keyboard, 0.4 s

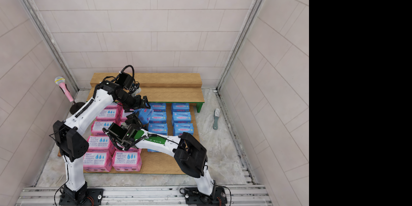R -73 648 442, 32 22 92, 48 80 -35, 71. L -73 637 486, 56 82 14, -83 53 17, 92. Camera 860, -1 77 64, 100 1 0

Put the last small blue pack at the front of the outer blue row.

R> x41 L> d3 f5 w1
